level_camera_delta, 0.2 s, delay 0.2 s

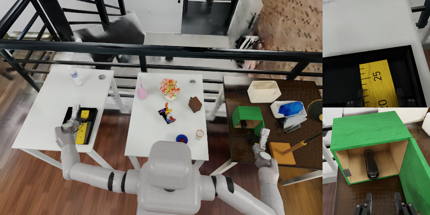R 636 1181 495, 20 51 84, 97 1 -23, 40. L -602 1237 664, 1 67 74, 99 11 -11, 58. Camera 1279, 0 85 52, 100 0 0

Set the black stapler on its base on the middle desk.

R497541550494483500508 L501519511500500500485
